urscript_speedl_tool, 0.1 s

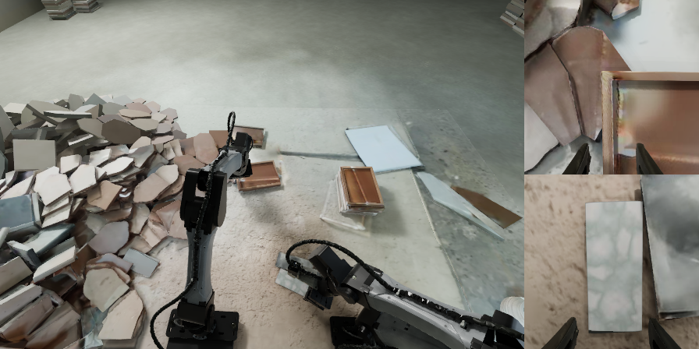R 133 798 203, -35 93 15, 44 2 90, 61. L -113 769 640, -13 89 44, 98 4 20, 40. Camera 824, -1 77 64, 100 2 0

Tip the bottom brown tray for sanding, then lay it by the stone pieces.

speedl(in_tool([-0.004, -0.001, 0.012, 0.00, 0.00, 0.00]), a=5) # right
rq_move(86) # right
speedl(in_tool([-0.009, 0.003, 0.013, 0.00, 0.00, 0.00]), a=5) # left
rq_move(149) # left
